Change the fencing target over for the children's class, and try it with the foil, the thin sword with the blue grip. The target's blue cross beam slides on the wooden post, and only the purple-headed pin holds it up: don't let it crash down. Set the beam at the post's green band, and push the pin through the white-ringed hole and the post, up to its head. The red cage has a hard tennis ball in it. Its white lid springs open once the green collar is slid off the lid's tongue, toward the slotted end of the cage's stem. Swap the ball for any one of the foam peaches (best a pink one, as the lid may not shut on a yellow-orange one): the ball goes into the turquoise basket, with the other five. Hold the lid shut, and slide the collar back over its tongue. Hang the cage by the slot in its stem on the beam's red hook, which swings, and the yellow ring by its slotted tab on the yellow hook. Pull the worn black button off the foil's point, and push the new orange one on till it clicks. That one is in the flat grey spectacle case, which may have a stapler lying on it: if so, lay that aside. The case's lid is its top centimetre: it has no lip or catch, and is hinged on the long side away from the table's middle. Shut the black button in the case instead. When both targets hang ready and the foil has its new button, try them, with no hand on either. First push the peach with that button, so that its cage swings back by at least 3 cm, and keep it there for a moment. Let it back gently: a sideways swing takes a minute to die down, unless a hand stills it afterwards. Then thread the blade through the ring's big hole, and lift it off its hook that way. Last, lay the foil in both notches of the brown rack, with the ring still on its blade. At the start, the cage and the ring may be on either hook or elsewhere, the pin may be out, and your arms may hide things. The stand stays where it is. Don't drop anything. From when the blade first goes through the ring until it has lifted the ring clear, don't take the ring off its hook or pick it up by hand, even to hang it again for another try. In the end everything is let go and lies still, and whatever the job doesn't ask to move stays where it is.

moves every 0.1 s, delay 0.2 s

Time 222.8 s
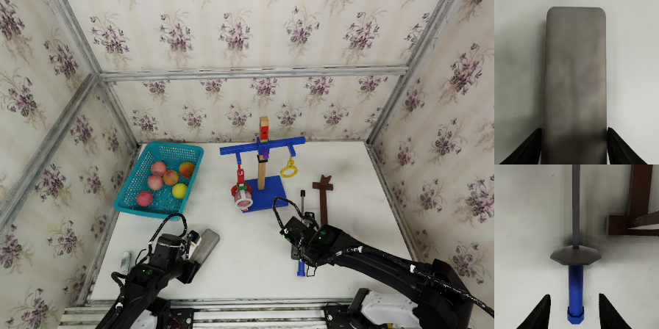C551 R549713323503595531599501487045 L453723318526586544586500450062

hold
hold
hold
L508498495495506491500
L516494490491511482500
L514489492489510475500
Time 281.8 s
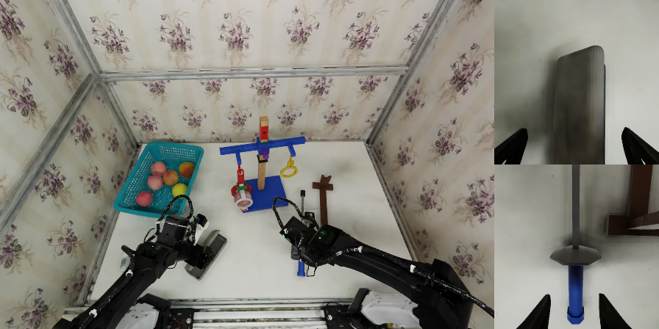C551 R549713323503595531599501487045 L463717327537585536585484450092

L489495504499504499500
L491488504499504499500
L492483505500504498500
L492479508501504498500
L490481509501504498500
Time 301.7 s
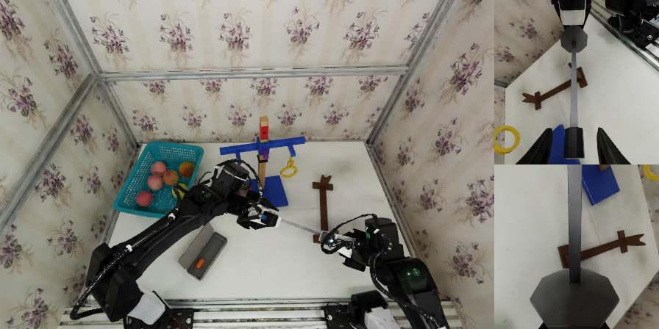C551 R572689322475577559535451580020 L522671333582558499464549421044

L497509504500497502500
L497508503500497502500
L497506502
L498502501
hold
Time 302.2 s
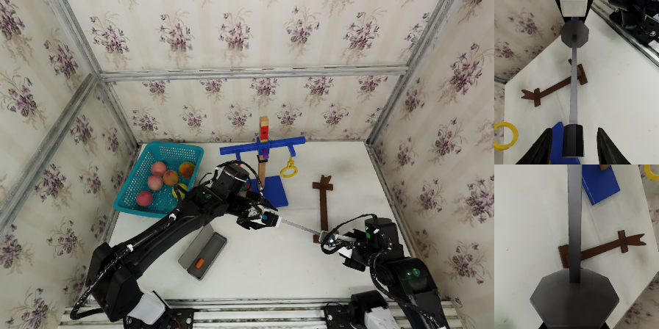C551 R572690322475577558535451580020 L521673334581559501465548420044

L500498500
L500498499
L500498499
L500498499
L499498499
L499498499
L500498499
L500498499
hold
hold
L500498499
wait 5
L500500500499500500465
L500500500500500500465
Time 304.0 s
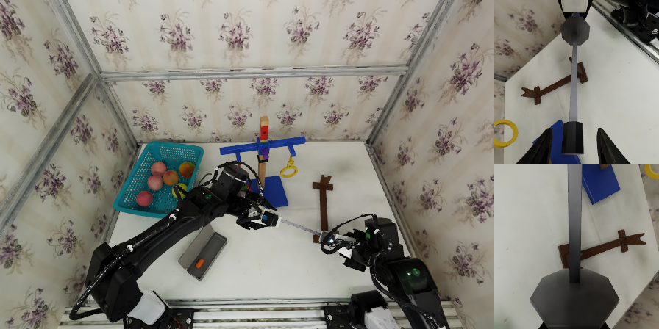C551 R572690322475577558535451580020 L521674334580559502466549419044

L500500500500500500482
L500500499499501500491
L500500500499500500491
L500500499500501500492
hold
hold
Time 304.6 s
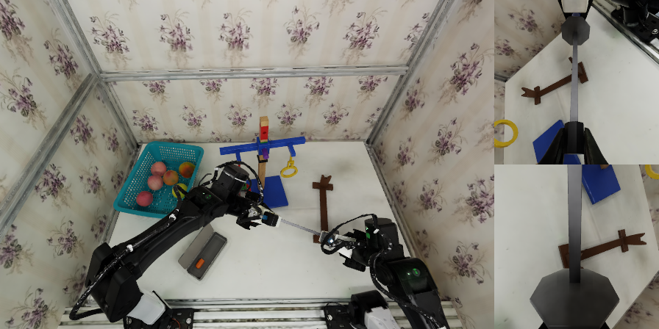C551 R572690322475577558535451580020 L521674334580559502466549419018

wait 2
L498495496499502500490
L496491493499504499490
L492490493499504499490
L489490494499504499490
L486490496499504499490
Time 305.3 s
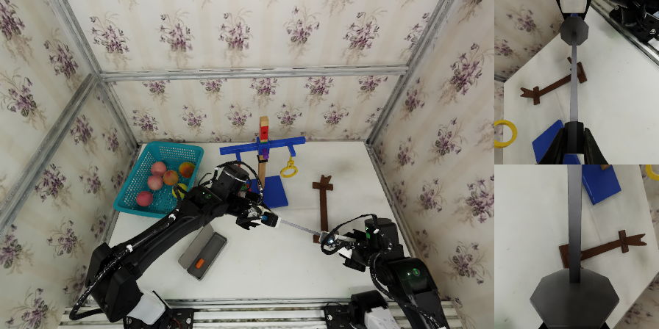C551 R572690322474577558535451580020 L521673334580560501465548420018

R502500501 L484490498499503499490
R503501502 L481491500
R505502501500502498490 L477491501
R505502501500502498490 L474490504
L476488503501500499490
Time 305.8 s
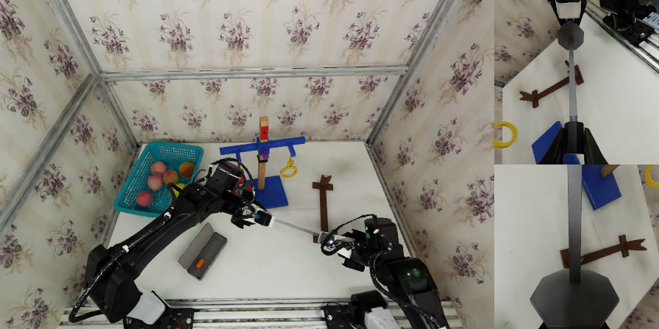C551 R571689322473577558534451580020 L517671333581559497463548420018

R497501499 L486495507502499499490
R495501498 L495502510502497500490
R495501498 L501503507
R496501499 L501503506
R496500499 L501504505
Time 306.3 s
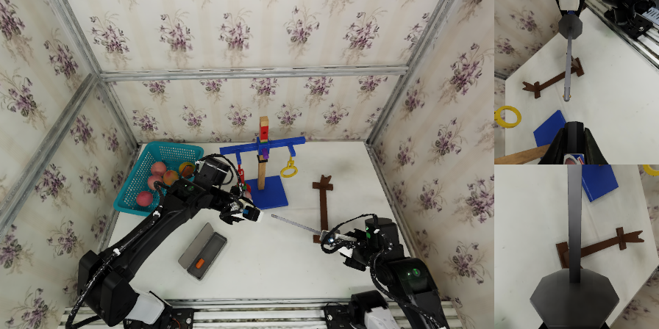C551 R573689322477577559536450579020 L510670335581559499464548420018

R497501499 L501504505
R497501499 L501504505
R498500499 L500504505
L500505504
L500505503
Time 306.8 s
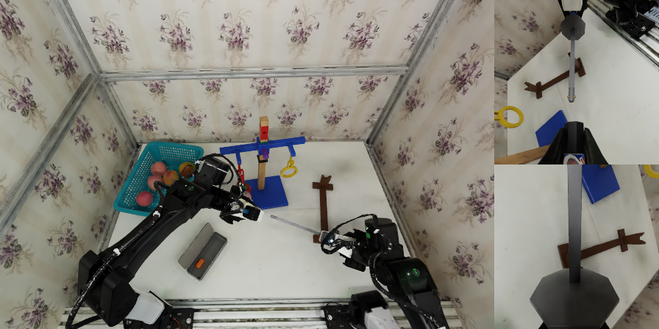C551 R572690322475577559535451580020 L510669336581559500465549420018

L500504502
L500502502
L500502501
hold
hold
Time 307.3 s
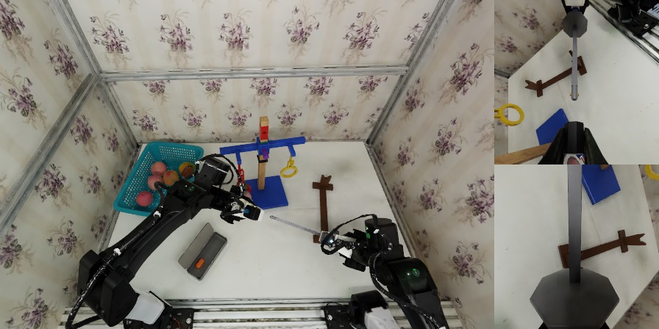C551 R572690322475577559535451580020 L510670337581559502466549420018

L486516499500498512490
L473530497500496523490
L459540496501494533490
L451543496502494539490
L447542497504494541490
L447541497505495542490
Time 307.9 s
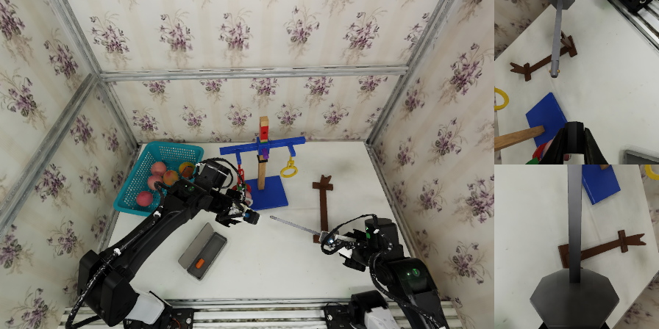C551 R572690322475577559535451580020 L503678337567574506461542418018

L448540498505495542490
L447542498505495543490
L447546496504494543490
L448547495503494542490
L454545494502495537490
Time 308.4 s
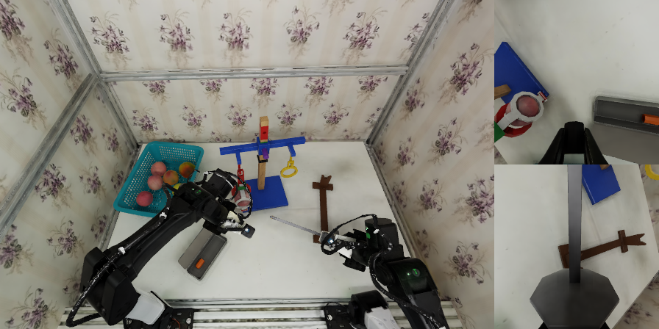C551 R572690322475577559535451580020 L487692336526595515451526417018

L460543495502495533490
L470538491499497525490
L479533490497498518490
L487519493498499510490
L492509496499499506490
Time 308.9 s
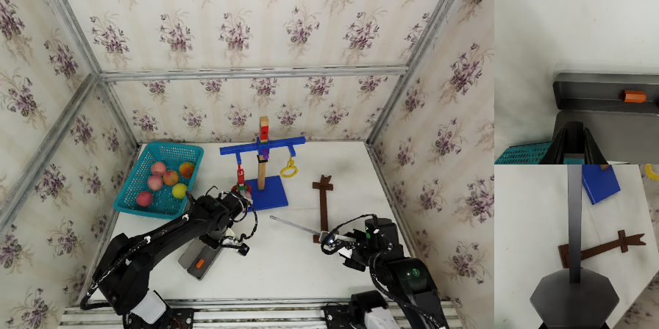C551 R572690322475577559535451580020 L474710333486598516447506415018

L495502498500500504490
L496500498499500503490
L495500497498501503490
L495500496498501504490
L495500496498501504490
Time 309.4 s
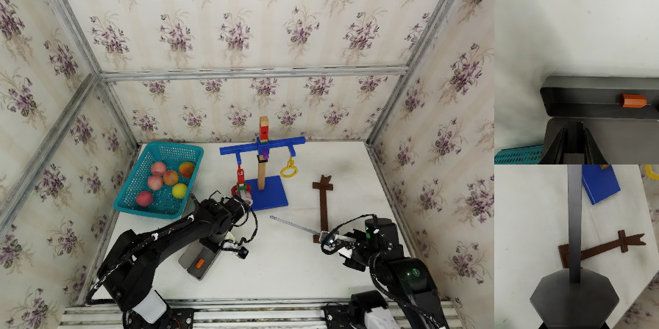C551 R572690322475577559535451580020 L472714333482597515448504414018

L496500496498501503490
L497499497
L498499498
hold
hold
hold
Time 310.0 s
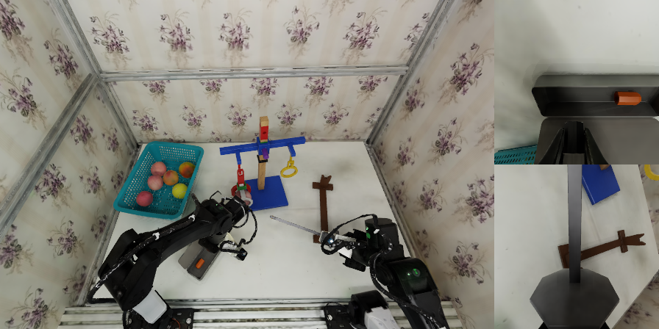C551 R572690322475577559535451580020 L471714331479597514448501415018

hold
L504511506503501498490
L506522511505502496490
L504529509504501497490
L501530507
L499525504501500499490
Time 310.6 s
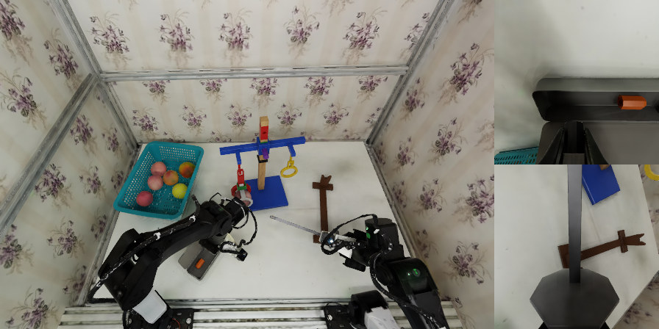C551 R572690322475577559535451580020 L471717332480597515447502415018

L497522501499500500490
L497516501
L497511501
L498506502
L498504502
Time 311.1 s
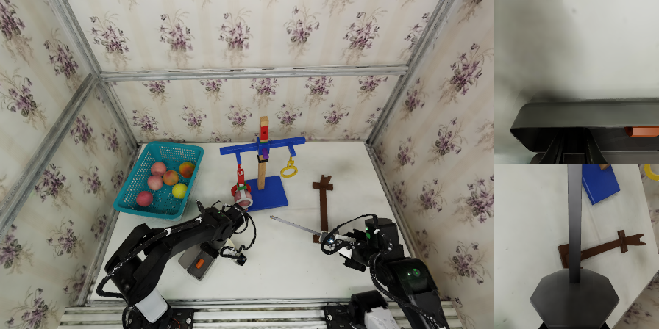C551 R572690322475577559535451580020 L471725331479597514446500416018

L498504502
L498504501
L499503501
L500502500
hold
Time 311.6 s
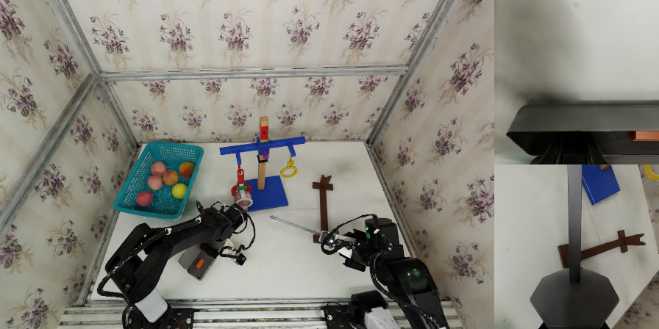C551 R572690322475577559535451580020 L470726332479597514447501415018

hold
hold
hold
L498500497499500501514
L496500495498500502509
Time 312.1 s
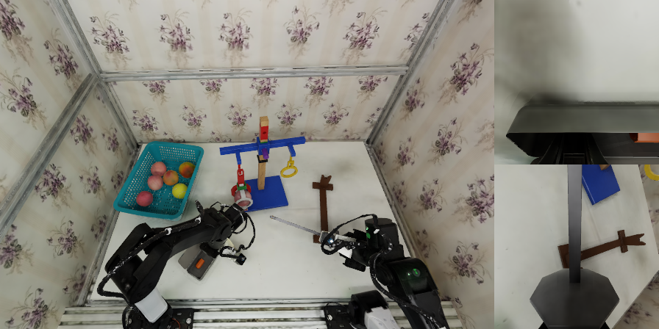C551 R572690322475577559535451580020 L470726332480597515447502415018

L494491492497500503506
L493481490496500504500
L495471491497500503500
L500462495
L505459500503498498500
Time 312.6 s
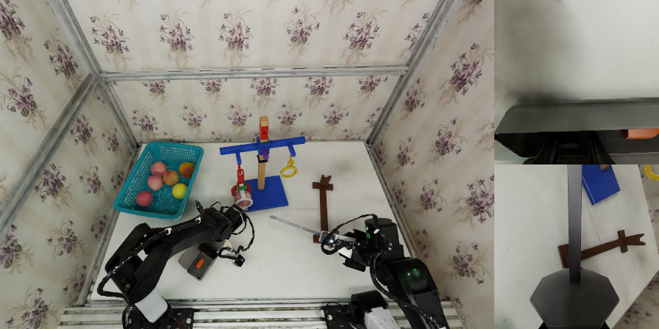C551 R572690322475577559535451580020 L469725330477597511447497415027

L507461502504497497500
L505471499507487496500
L502480497510477495500
L498485491512467494500
L495487488514460493500
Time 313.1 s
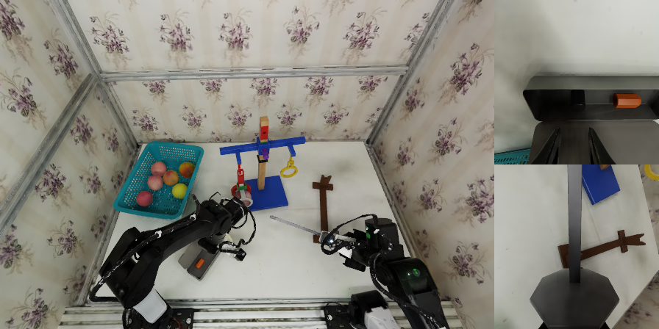C551 R572690322475577559535451580020 L470716331478597512452500412027

L491489485514457493500
L490490484514455494500
L490490485514454494500
L490491485515454494500
L489491485515453494500
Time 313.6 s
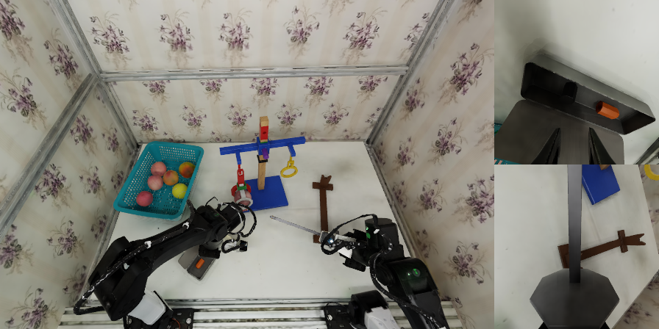C551 R572690322475577559535451580020 L468714326478596515496514401027

L489491485516453494500
L490491486516454494500
L490492486516454494500
L490492487515458494500
L491493488514461495500
